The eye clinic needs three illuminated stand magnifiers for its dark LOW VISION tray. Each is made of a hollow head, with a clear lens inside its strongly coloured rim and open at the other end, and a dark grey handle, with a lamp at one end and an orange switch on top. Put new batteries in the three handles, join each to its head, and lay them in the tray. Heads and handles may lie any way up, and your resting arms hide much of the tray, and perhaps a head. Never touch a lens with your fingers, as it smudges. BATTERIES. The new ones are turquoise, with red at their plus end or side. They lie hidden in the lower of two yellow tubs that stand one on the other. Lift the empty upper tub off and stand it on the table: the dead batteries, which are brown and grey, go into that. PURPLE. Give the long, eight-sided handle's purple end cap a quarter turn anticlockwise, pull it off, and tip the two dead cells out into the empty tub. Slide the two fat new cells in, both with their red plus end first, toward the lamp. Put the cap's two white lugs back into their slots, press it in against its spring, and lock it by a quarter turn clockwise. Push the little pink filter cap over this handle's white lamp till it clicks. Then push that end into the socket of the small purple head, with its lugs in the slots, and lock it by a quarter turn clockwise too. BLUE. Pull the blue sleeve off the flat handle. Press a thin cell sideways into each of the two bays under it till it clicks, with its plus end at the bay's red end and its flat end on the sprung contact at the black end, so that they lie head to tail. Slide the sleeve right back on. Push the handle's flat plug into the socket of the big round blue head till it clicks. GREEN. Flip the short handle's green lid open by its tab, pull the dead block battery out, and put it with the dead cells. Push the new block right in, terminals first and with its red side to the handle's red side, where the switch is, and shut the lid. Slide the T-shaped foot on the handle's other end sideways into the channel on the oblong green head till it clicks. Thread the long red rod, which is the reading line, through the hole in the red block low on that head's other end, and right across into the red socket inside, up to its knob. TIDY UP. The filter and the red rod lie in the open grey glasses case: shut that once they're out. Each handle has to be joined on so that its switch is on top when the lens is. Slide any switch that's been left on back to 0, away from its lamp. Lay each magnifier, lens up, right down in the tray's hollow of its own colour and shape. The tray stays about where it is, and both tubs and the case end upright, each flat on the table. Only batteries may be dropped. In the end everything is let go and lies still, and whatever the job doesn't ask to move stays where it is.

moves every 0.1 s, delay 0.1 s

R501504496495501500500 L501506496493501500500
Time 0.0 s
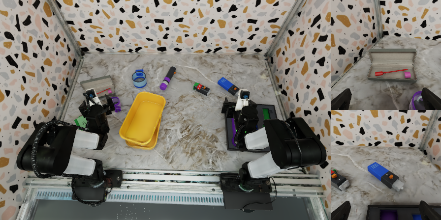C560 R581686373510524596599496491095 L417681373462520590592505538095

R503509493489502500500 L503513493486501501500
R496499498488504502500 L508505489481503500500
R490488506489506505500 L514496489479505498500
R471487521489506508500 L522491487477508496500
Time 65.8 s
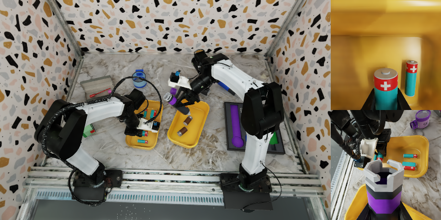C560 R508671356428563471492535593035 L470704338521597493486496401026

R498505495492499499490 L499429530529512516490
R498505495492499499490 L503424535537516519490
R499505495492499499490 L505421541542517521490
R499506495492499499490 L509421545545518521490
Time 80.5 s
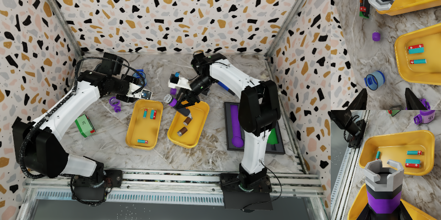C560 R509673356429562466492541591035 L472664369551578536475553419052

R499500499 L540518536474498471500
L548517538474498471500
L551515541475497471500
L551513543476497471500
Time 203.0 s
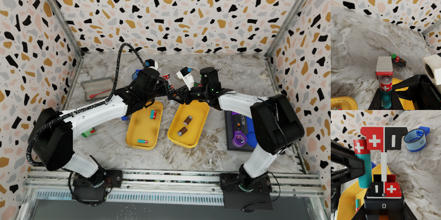C560 R504675372411539524542554573044 L500661378544553573586451484014

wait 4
L500500500
L501501501
R500500500501499500490 L502501502
R499499500 L503503504
R498497498501498501490 L503504504
R496495496502496502490 L503506505
R495493495502495503490 L503508505
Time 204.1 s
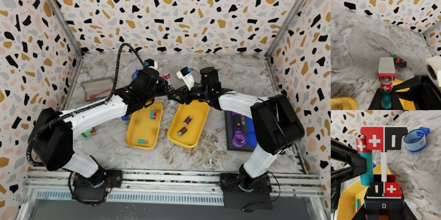C560 R504675372411539524542553573044 L499661379543553573586451484014

R495493495502495502490 L503508505
R493491493503494503490 L503509505499500500490
R492489491503493504490 L503511506
R490487490504492505490 L503513506
R489486489504491505490 L503514506498499501490
R488484488505490506490 L503514506
R486482486505489506490 L502515506
R485480485506488507490 L502516506
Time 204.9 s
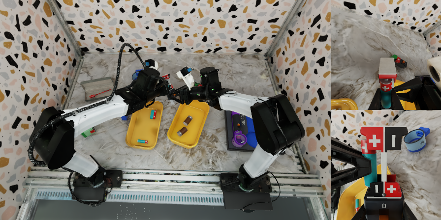C560 R504674372411539524542553573044 L500662379543553573586451484014

R485479484506488507490 L501516505497499502490
R485477485507488508490 L501518505497500502490
R483475484507487508490 L501520505496499502490
R483475483507486508490 L501520505496499502490
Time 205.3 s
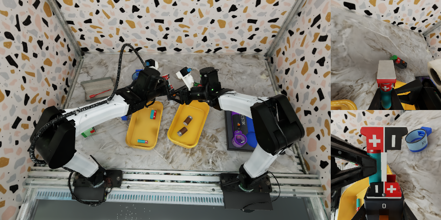C560 R503674371411538523542553574044 L500662380543552573586451484014

R483475483507486508490 L501520505496500502490
R483475484508487508490 L500519504496499502490
R484476486508488508490 L501518504496500502490
R486478488507489507490 L501517504497500502490
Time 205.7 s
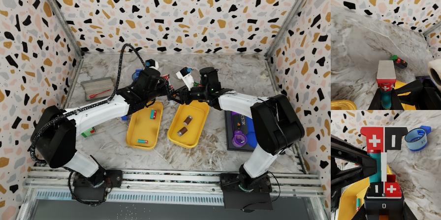C560 R503675371411539523542554573044 L500663380543553573586451484014

R487479490507490507490 L501516504497500502490
R487479490507490506490 L501516504497500502490
R489481491506492506490 L502515503497500502490
R491484493505493505490 L502513503
R492485495505494504490 L502512503
R493488496504495504490 L503511502498500501490
R495490497504496503490 L503509502
R496491499503497502490 L503508502
R498494500503498502490 L503506501499500500490
R498495501502499501490 L504506501
R500497502 L504503501
R502499504501501500490 L504501501500501500490
R503500504 L504499501
R501500503 L504499501
R501500503 L504500501
R501500503 L504500501
R501500503 L504500501
R501500503 L504500501
R501500503 L504500501
R501500502 L503500500
L502500500
hold
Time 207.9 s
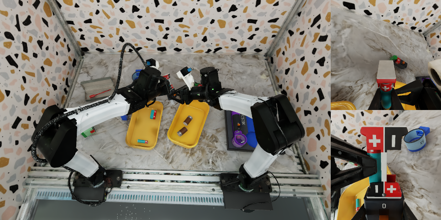C560 R504675372411539523543553573044 L501662380543553573586452484014

hold
L501500500500500499515
L501501500500500499515
L500501499500500499513
L499502499
L497501492499501501500
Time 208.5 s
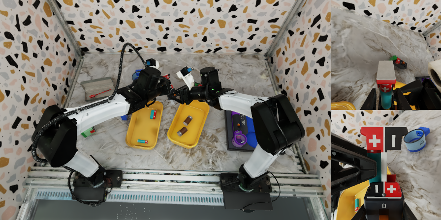C560 R504675372411539524542553574044 L501662380543552573586451484027

L495500484498502502500
L489500471497510506500
L484499457496517510500
L481505446496530516500
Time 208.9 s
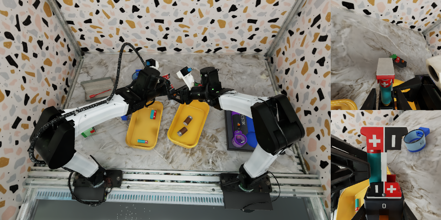C560 R504674372411539524542553574044 L500661378545553572586453481027

L481513441496540520500
L476526442495545524500
L474534440493548526500
L474535439493549526500
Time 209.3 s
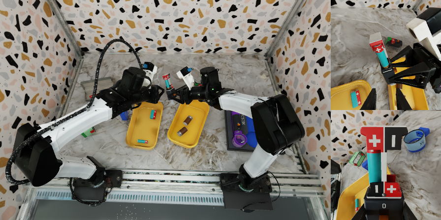C560 R504674372411539524542553574044 L494659365557561555582466453027

L473532438494549526500
L474527441495549524500
L474522445497549522500
L473527448497548522500
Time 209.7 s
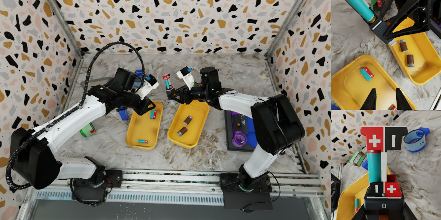C560 R504674372411539524542553574044 L485668353558577528560483422027

L472536448495547523500
L472542447493546524500
L472541448493546524500
L474539453494541523500
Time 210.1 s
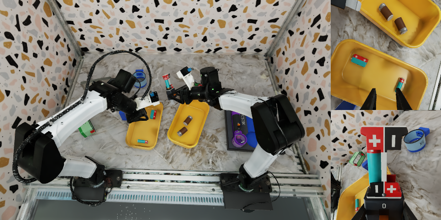C560 R504674372411539524542553574044 L478676343547588506524494403027

L476539457494537522500
L482539462493527517500
L484540466492518513500
L485533471491510510500
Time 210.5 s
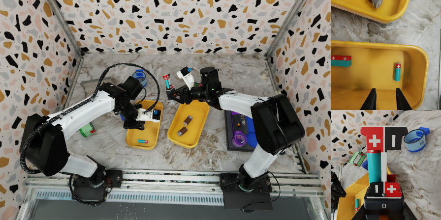C560 R504674372411539524543553573044 L475686335532595494492496400027

L488525475491505507500
L491517479492502505500
L491512480492501505500
L491510480492501505500
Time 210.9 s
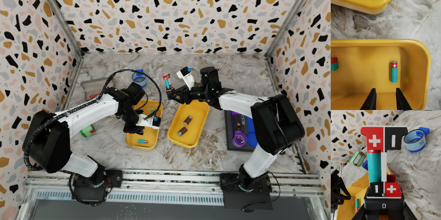C560 R504674372411539524543553573044 L473691333528596491487495401027

L490509480492501505500
L490509480492501505500
L490509479491501505500
L491507482492500504500
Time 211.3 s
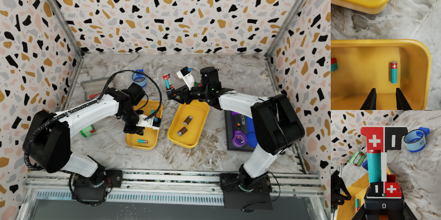C560 R504674372411539524543553573044 L473692333528596490486494401027

L493505486494500503500
L495502491496500502500
L498500495
L500499498
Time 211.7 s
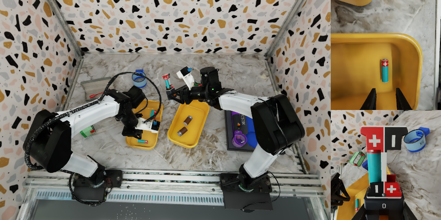C560 R504674372411539524543553573044 L471694329524596485486488402027

hold
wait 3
L504504505502500498500
L507510509504499497500
L509522510505499496500
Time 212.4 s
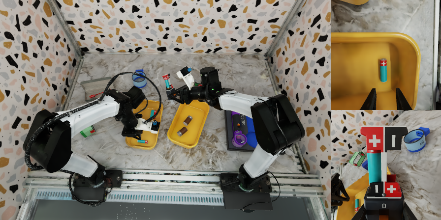C560 R504674372411539524543553573044 L471694329524596485486488402027

L510533508504500496500
L508535505502500498500
L507532504
L506521503501499498500
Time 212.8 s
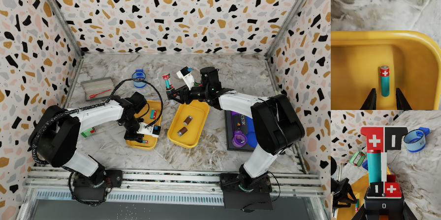C560 R504674372411539524543553573044 L472704328524596485485488402027

L503514501500499499500
L504506503
L503503502
L503502501
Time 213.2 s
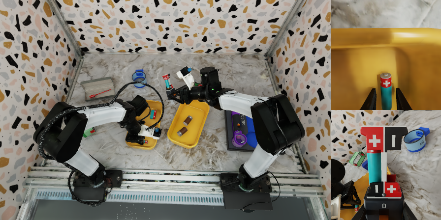C560 R504674372411539524543553573044 L472708328523596484485487402027

L502501501
L502501501
L502501501
L502501500
hold
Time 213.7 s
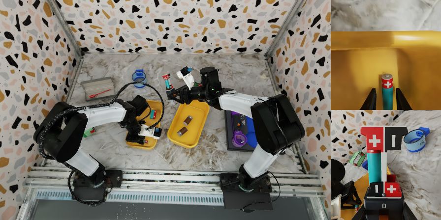C560 R504674372411539524543553573044 L472708328524596485485488402027

hold
hold
hold
hold
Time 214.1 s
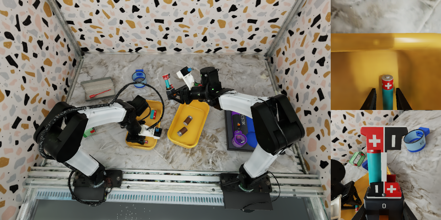C560 R504674372411539524543553573044 L473708328524596485486488402027

hold
R509504499495500498490 L499500500500500500472
R518508497491499497490 L499500500500500500472
R538507500484500497490 L499500500500500500487
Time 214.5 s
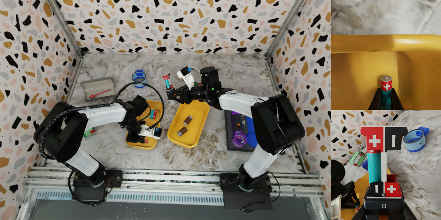C560 R505675372411539524543554573044 L473708328525596485486488402013

R553505500480501497490 L499500499500500500487
R563497499477503499490 L497497498499500501487
R566490495476503502490 L495495496498500501490
R564483487476504506490 L492484493496499502490
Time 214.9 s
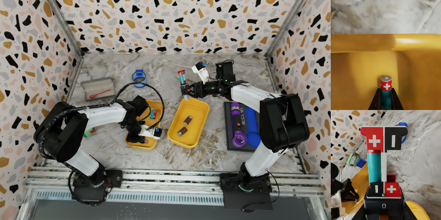C560 R523675378414545525550563560044 L473708328525596484486488402013

R562476481477504510490 L490474491495498503490
R559470474477506514490 L495457499496493502490
R556462471479507517490 L501444509497487501490
R552455471484508518490 L510437524497477500490
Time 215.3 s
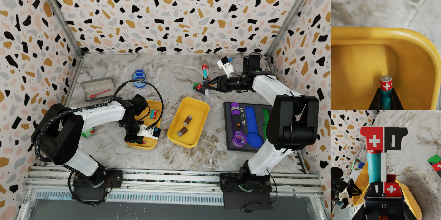C560 R547669380415544528552575540044 L471702326522596480488483402013

R549450472489508518490 L515437531495469501490
R536457474501504511490 L519438537494464501490
R523467476511499505490 L520442539492461502490
R499486476523489495490 L520444540491460503490
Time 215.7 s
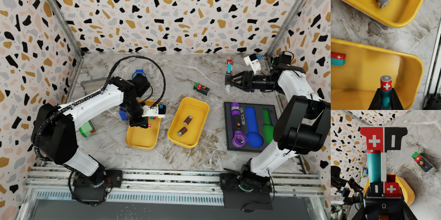C560 R566659377416538538550581530044 L480682339529595488514483402013

R482499478532482487490 L521444540491460502490
R473509477537478482490 L523447545493459501490
R470518476538477479490 L524452548494459500490
R473522477538477477490 L527469552496460499490
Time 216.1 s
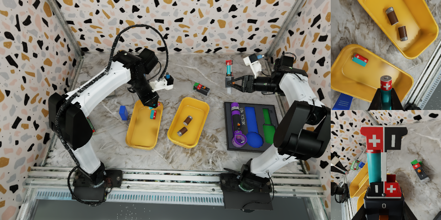C560 R563659374416539537554560559044 L490665354533594494548478415013

R476524479539477477490 L527485555498461498490
R478524480539477477490 L521504542499471499490
R478524479539477477490 L518513532501480500490
R480523479539477477490 L510511518503489501490
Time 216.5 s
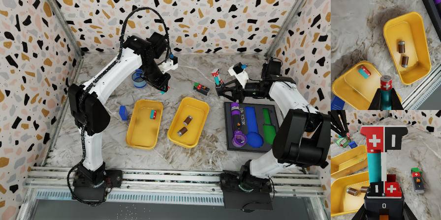C560 R556666370418545535547519586044 L500663369535594501572473436013

R481522479539477477490 L506506511505495500490
R482521480539477477490 L501501508505498501490
R483522481539477478490 L498498506504499501490
R484521482539477478490 L499493507506499500490
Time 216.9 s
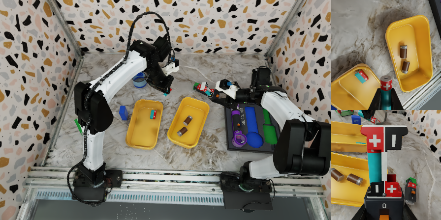C560 R549671366422551535525474593044 L502668370534594500576473441013

R486520483539478478490 L499493507506499500490
R482514494540481480490 L499492507506499500490
R479508504541483483490 L499491507506499500490
R469499522541487488490 L499490507506499500490
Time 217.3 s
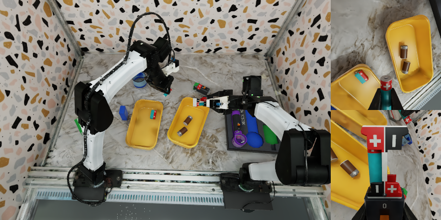C560 R543676363425553539496438578044 L502668370534594501576473441013

R461492537542490492490 L499491506505499500490
R451489542540493497490 L499491504504499500490
R446487542539495501490 L500491503503500499490
R444483534537495504490 L500491502
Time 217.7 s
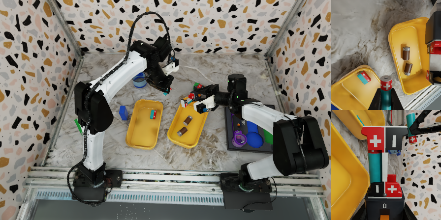C560 R529676373423544546480415548044 L502668371532595503577475441013

R444480527535496506490 L500491501
R456484518525496505490 L500492501
R467491509516497504490 L500495501
R484492506510500502490 L500498501
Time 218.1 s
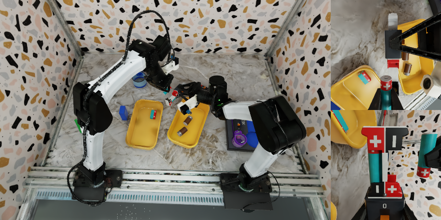C560 R512677379418530548479405523044 L502666371534594505577476440013

R493493504506501501490
R498494503504502501490 L500502500
R498495502503501501490 L500502500
R499497501 L500502500
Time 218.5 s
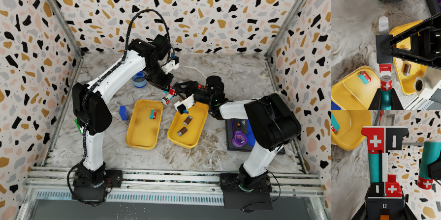C560 R510676381417527549480404518044 L502665372534594506577476440013

R499498501 L500502500
L499503499
L500503499
L500503499
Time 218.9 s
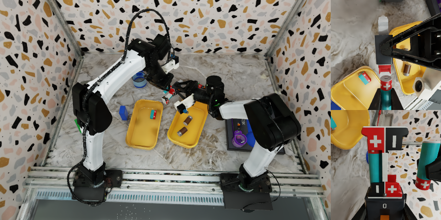C560 R509675381417525550480403517044 L502665372534594506576476440013

L500503499
L500503499
L500503499
L500503499
L500503499
L500503499
L500503499
L500503500
L500503500
L500503500
L500503500
L500503500
L500503500
L500503500
L500502500
L500502500
L500502500
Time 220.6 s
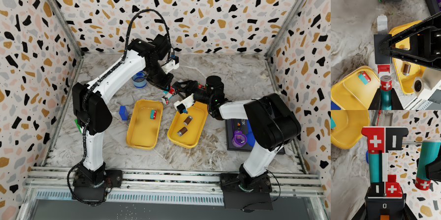C560 R509675381418525551480403516044 L502665372534594505576476440013

hold
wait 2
L500502501501499500490
L501505502
L501506501
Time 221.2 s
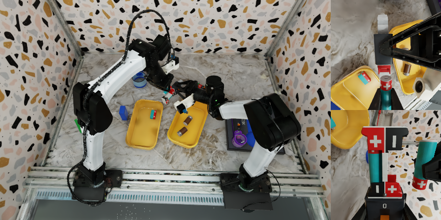C560 R509675381418525551480403516044 L502666371534594504576475440013

L501504502503498500490
L501500502503498500490
L501496502503498500490
L502492502504499499490
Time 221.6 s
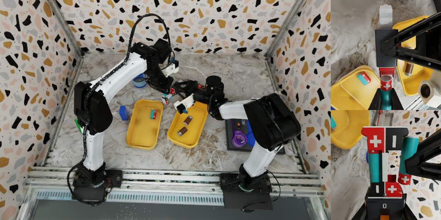C560 R509675381418526550480403517044 L501670371533595503577475441013

L502492502504499499490
L502492503504499499490
L502493503504499499490
L502495502504499499490
